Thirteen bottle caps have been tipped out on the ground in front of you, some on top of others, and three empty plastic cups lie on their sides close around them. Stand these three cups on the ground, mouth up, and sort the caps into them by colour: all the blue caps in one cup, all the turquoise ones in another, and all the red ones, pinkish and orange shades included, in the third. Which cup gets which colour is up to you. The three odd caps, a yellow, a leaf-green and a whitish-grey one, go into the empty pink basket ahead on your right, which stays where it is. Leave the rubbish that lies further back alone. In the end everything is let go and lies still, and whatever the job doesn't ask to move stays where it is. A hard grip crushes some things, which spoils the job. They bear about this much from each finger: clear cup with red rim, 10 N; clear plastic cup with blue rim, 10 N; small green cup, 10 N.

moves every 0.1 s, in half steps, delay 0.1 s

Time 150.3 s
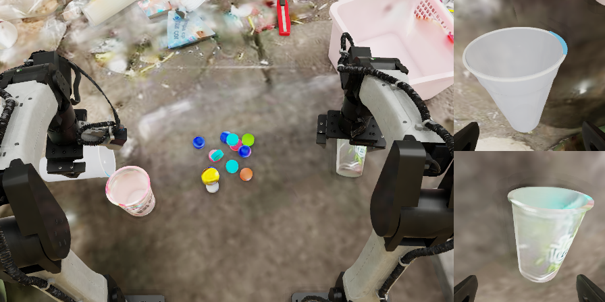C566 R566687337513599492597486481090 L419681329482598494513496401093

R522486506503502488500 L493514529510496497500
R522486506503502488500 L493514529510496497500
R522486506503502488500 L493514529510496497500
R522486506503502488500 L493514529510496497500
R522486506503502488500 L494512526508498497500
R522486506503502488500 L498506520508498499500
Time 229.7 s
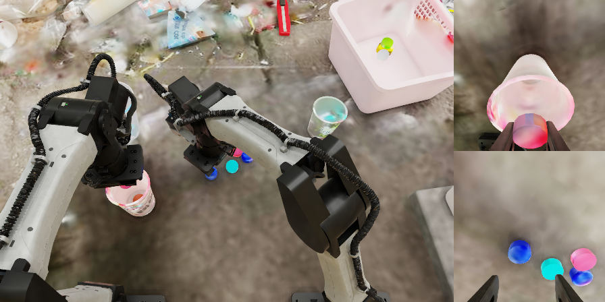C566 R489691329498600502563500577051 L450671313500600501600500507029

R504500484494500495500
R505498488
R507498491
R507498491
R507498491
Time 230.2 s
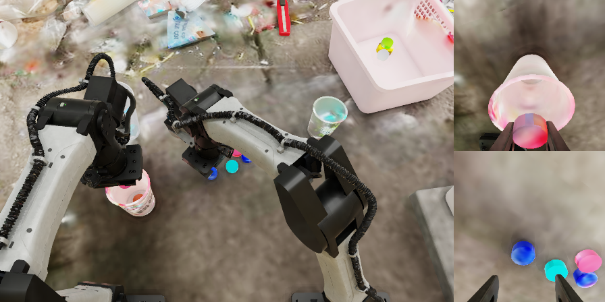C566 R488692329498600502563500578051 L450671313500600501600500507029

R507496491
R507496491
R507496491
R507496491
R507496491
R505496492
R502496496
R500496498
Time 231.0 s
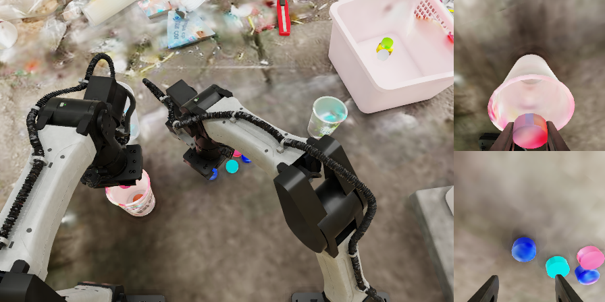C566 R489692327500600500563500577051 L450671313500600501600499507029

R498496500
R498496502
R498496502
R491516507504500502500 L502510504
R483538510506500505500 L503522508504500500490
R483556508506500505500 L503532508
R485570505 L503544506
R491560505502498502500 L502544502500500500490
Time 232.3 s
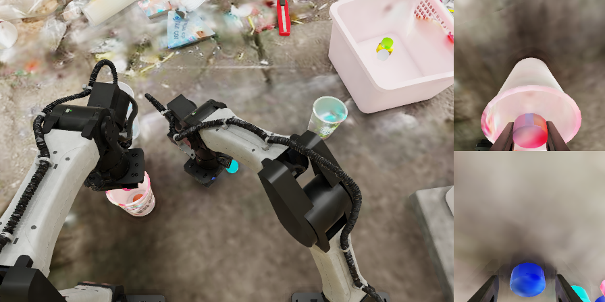C566 R489703327501600499563500577044 L450675314501600501600499507030

R495508506504500502484 L502520500498500502505
R495508506504500502493 L502520500
R497508506502498502493 L502520500
R498508504502498502493 L502520500
R498508504 L500520500
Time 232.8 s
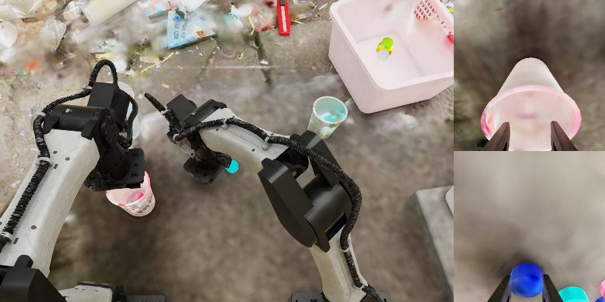C566 R489703327501600499563500577028 L450675314501600502600499507037

R507474495498498498490 L497488486492498501500
R515440485494496495490 L497458472486498503500
R540400498496494496490 L511420485492500501500
R559364518500492500504 L526394502496500502500
R595362541506492505500 L566440524500506500500
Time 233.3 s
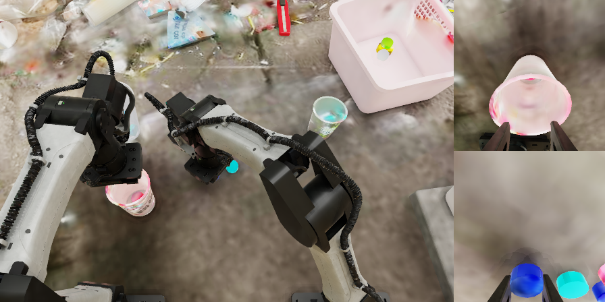C566 R491699325504600495563501578028 L451667315501600503600499507037

R631368561507494507490 L601500536496510500500
R655388561506494505490 L617552533490514503506
R656404553504492502490 L623562542492514503506
R650410546502488502504 L623552556500514500507
R645406544504486502500 L627546564506514499500
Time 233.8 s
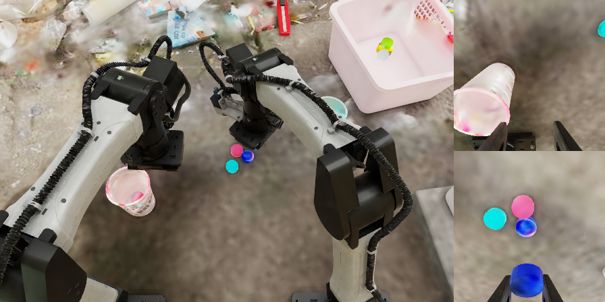C566 R516682338502600495566503575028 L471668320500600499600500492043

R644402548506488503490 L628548564506514497505
R646406548506488503490 L629552562506516497500
R640424549510490501490 L627560562506516497506
R634450551510492499504 L623566562508516497500
R599506537502494498500 L590580547506514497500
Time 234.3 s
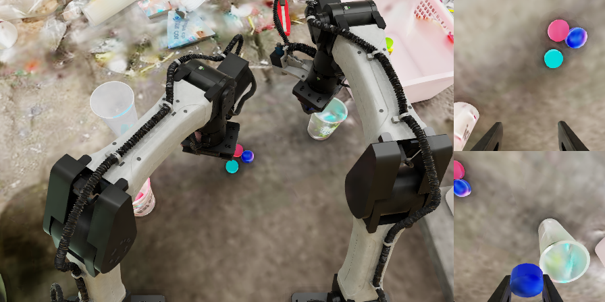C566 R548664352500600504567497574028 L498678331501600501597499476052

R569542531496494498490 L559590534506512497500
R535556513494494499490 L525580514502506500500
R516554505496494500490 L508576501498504504500
R510536503 L503562494496502504500
R507516509504496500490 L502548496
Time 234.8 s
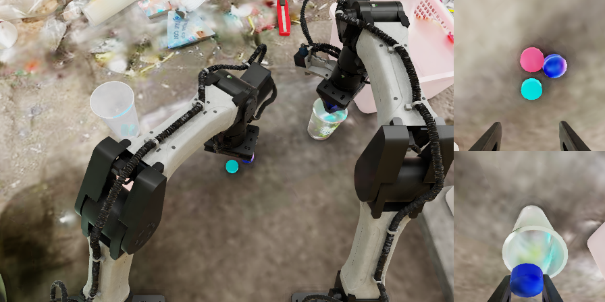C566 R556672353501600497567502574028 L504688334502600502596498473052

R507500515508496499490 L504536496
R507498513508496499490 L504532496
R507498511506496501490 L502532496
R509498511506496501490 L503532494496502504500
R507498509506496501490 L503532494496502504500
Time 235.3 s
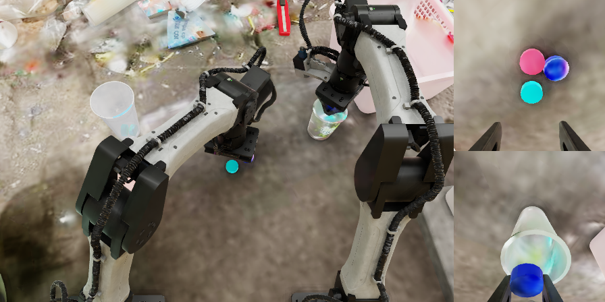C566 R556673353501600497567502574028 L504689334503600503596498473052

R507498509506496501490 L503532494496502504500
R507498509506496501490 L503532494496502504500
R507498509506498501490 L503532494496502504500
R507498509506498501504 L501532494496502504500
R507498509506498501490 L501530492496502504500
R507498509506498501493 L501520494
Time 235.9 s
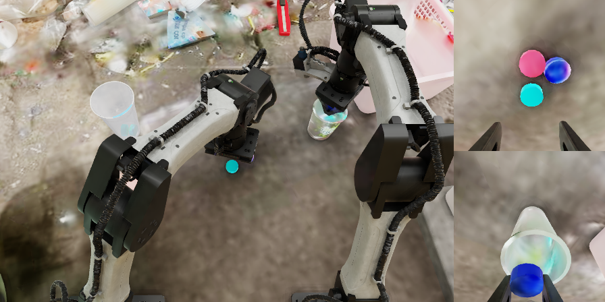C566 R556673353501600497567502575028 L504691334502600502596499473052

R507498509506498501493 L502510496
R507498507504498500493 L504508496
R506498505 L502508496
R504496502 L502508496
R504496502 L502508496
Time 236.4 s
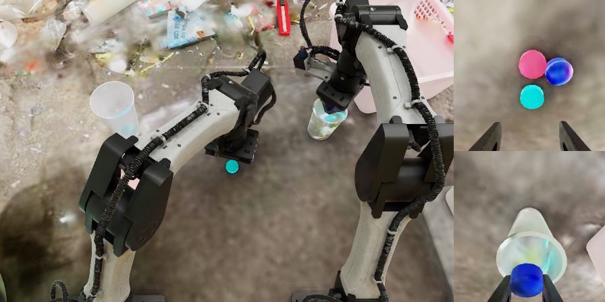C566 R556673354501600499566500575028 L504692334502600502596499473052

R502496502 L502508496
R502496502 L502508496
R504496502 L502508496
R504496502 L500508496
R502496502 L500504496
R502496502
R502496502
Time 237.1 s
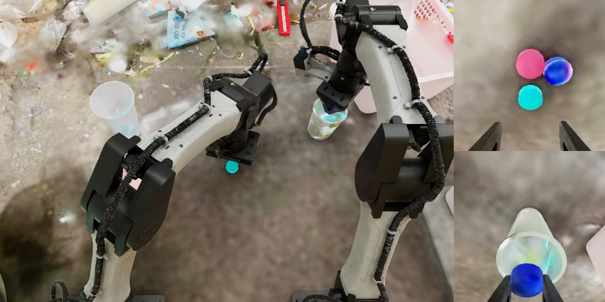C566 R556673354501600499566500575028 L505693334501600501596499472052

R502496502
R503508508504500500490 L503520506502500500500
R505522515506500499490 L507540511504500498500
R505532513 L505556509
R505536509 L503560506
R505526507502500500490 L503546506502500498500
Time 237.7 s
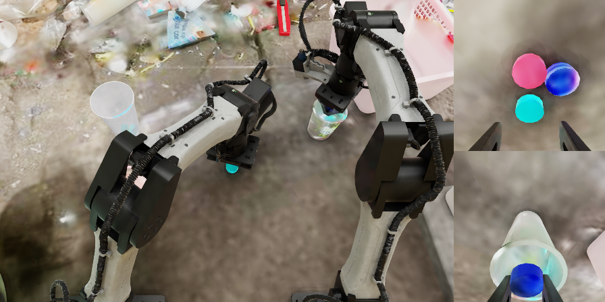C566 R557677355501600499566500575028 L505699333501600501596499472052

R504520504 L503534508
R504510502 L503518508502500498500
R502508498500500500504 L502508504
R502502498500500500514 L502502504502500500468
R502498500500500500509 L500500504502500500468
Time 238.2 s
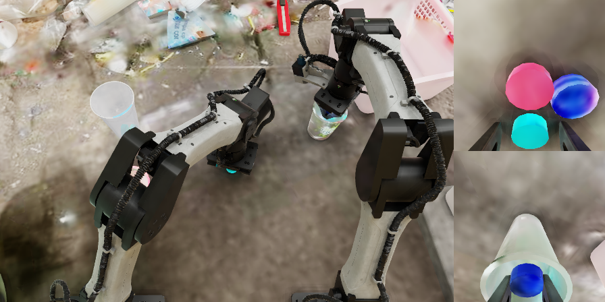C566 R557681355501600500566500575031 L505705333501600501596499472038

L500500504500500500483
L500500502500500500493
L500500502500500500493
L500500502500500500493
hold
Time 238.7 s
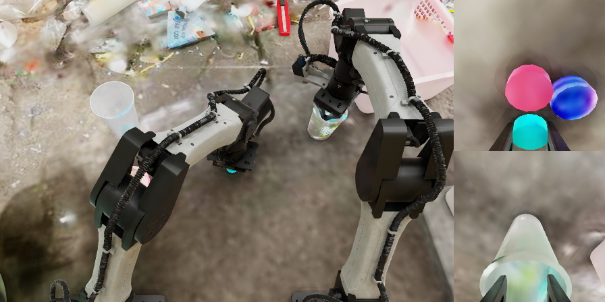C566 R557681355501600500566500575037 L505705334501600501596499472029

R499468488496500500500 L491466493496502504490
R498438476490502499500 L482432482491502507490
R482404480498504500500 L460390494495504508490
R465390483506508501500 L441352510502506504490
R421444468502510502500 L403344527506508501490
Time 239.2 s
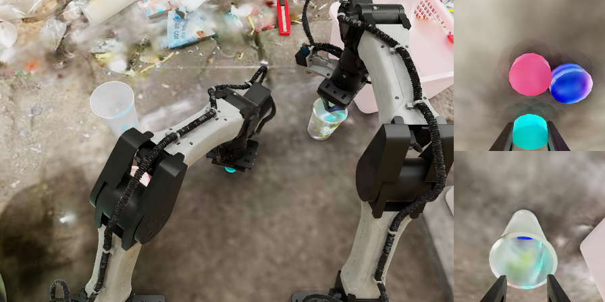C566 R557669357501600503567497574037 L503699333499600498595501468029

R378490456498510502500 L369344544510506499490
R349520443498508502508 L347358544510506501490
R345530443502510502508 L346372540508506503490
R354528452510514503509 L351378530506510505490
R359524461514516505505 L353376526506510505490
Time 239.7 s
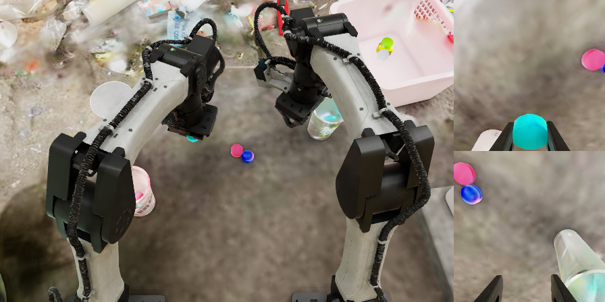C566 R530675345501600496566502575046 L477678346501600502595500470028

R374528472516514505506 L353372526506510505490
R386536477516510505500 L355374528506508503490
R425548489514508505500 L360390533512506503490
R456556498512508505500 L368422534514504505490
R482550502508506503500 L400484519502504504490
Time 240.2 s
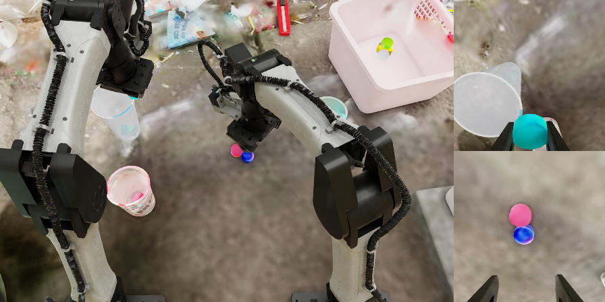C566 R512685338501600498566501575052 L451657358501599515595503470028

R492542503506506503500 L429524511494502503490
R492524503506504501500 L464544499488502503490
R494514499 L485546493486500501490
R494506499 L493528491490500501490
R498504500 L492510497
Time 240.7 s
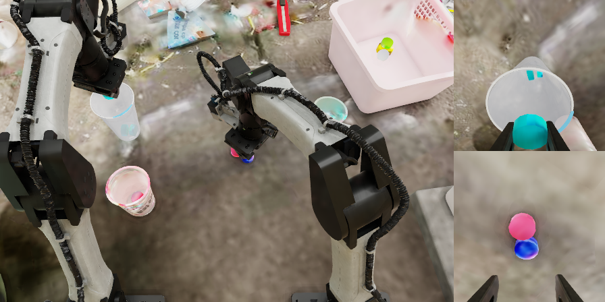C566 R511691338500600499567500574052 L440662359500600509595503470028

R498504498 L492500499
R498504498 L492496499
R498502498 L492496499
R498502498 L492496499
R498502498 L492496499
R496502498 L492496499
R496502498 L492496499
R498502498 L492496499
L492496499
L494496499
R496502498 L496496500
R496502498 L498496500
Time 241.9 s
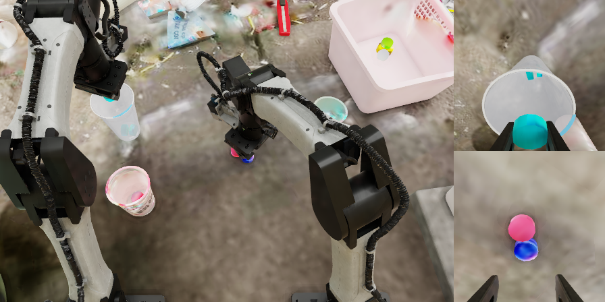C566 R511691338500600500567500574052 L440663359500600508595503470028

L498496500
L498496500
hold
hold
hold
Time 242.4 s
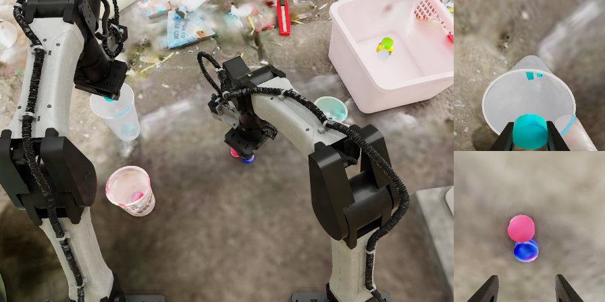C566 R511692338500600500568500573052 L440663359500600508595503470029

hold
hold
hold
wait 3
R499518506 L497516512504500500490
R497536514504500502500 L496536522508500501490
